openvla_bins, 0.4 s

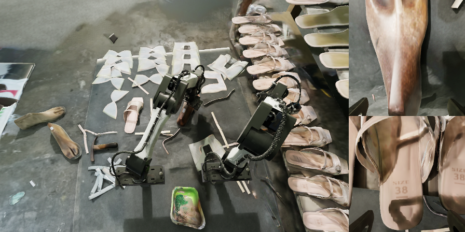R 456 26 895, 55 34 76, 16 85 -50, 90. L 81 -56 1130, -1 50 86, 86 45 -25, 94. Camera 1056, 0 -47 -88

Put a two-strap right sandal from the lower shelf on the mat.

130 137 145 128 128 128 243 129 144 155 128 128 128 255
